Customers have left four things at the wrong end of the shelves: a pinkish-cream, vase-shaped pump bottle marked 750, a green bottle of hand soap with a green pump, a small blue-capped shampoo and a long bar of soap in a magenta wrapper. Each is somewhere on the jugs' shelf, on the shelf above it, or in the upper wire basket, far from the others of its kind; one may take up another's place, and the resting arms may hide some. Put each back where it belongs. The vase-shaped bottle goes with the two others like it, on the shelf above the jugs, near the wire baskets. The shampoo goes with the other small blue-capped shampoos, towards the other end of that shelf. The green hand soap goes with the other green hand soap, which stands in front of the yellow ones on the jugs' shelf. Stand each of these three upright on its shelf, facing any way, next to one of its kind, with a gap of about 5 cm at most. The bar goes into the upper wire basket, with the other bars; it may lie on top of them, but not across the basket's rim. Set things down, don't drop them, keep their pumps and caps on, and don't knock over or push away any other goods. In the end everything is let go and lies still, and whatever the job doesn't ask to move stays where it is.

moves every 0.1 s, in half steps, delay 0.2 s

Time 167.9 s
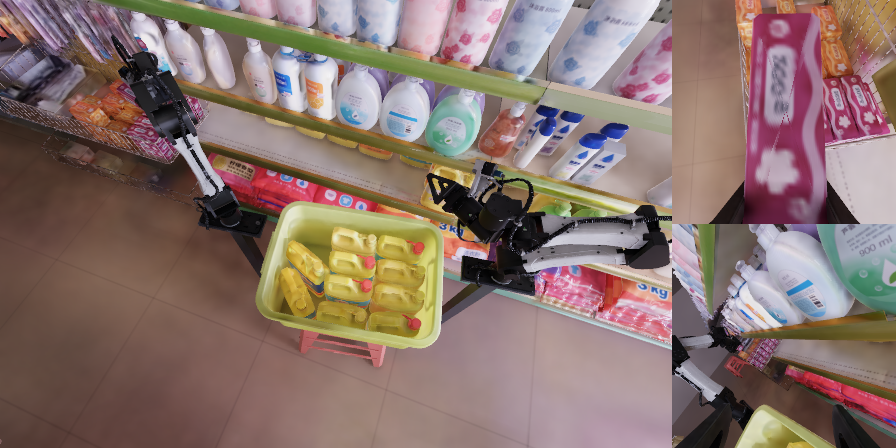C563 R568665366448507585562572532072 L342699467441571538550496586043

L480570497478504481490
L490564494481502485490
L495560495482502487490
L492558500484500488490
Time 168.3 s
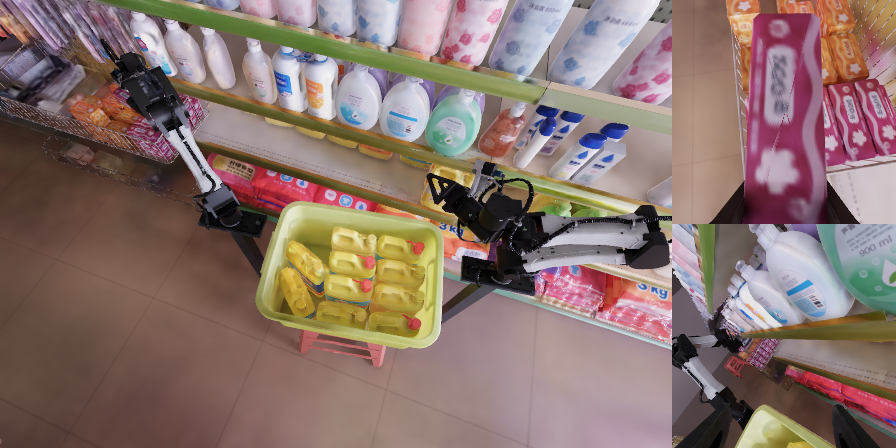C563 R568665366448507585562572532072 L334706471445575536551497586043

L493558496484500488490
L497556490484500488490
L501552487484500488490
L502548487485498490490
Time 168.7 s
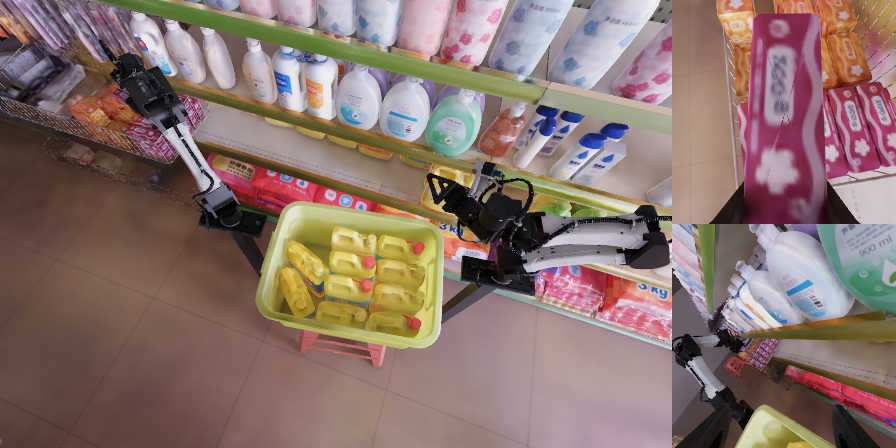C563 R568665366448507585562572532072 L331709475446576536552496585043

L502550487485498490490
L502552485485498490490
L502552485485498490490
L505548482485498490490
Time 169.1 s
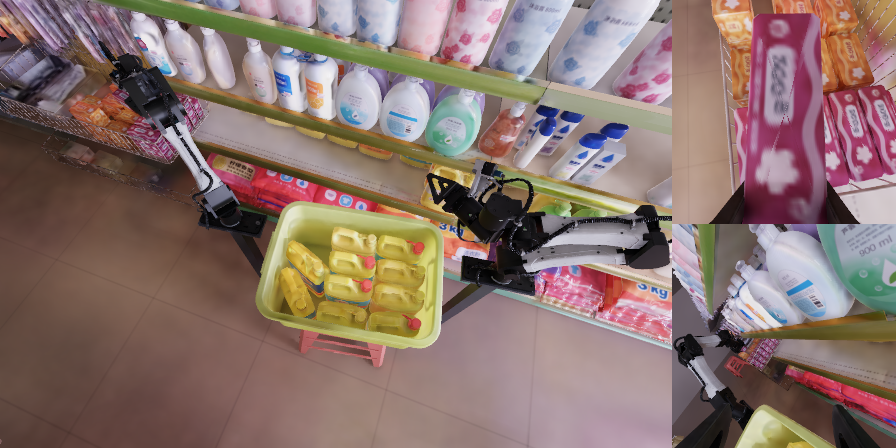C563 R568665366448507585562572532072 L330710477446576536552496585043

L507542479485498490490
L509540479485498490490
L510538478485498490490
L512542476485498490490
